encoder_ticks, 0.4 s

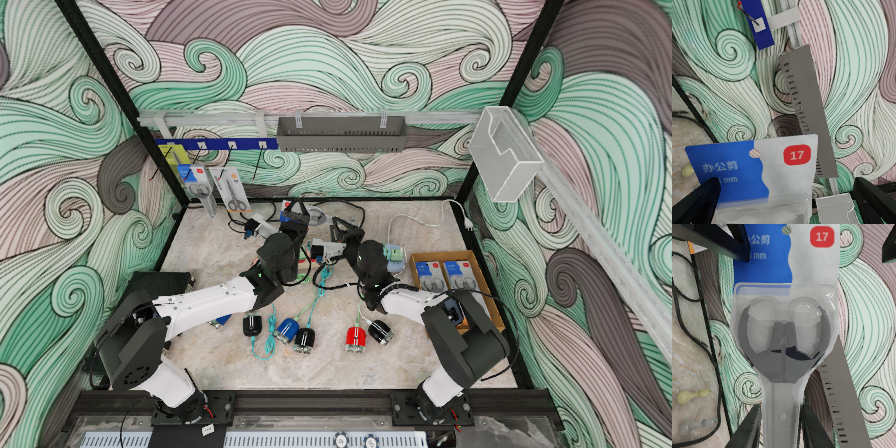R joints 31 93 44 52 2 -75, 414 -58 253, 87 49 5, 8 -25 96, 29. L joints -46 94 59 36 -45 -70, 411 52 304, 100 -2 1, -2 -32 95, 95. Camera -108 -69 883, 64 1 -77, 0 -100 -1
2401,3109,2550,2637,2073,1192,29,1520,3114,2723,2458,1538,1253,95

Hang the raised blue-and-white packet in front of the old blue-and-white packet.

2411,3137,2576,2696,2092,1187,23,1522,3118,2724,2467,1539,1254,96
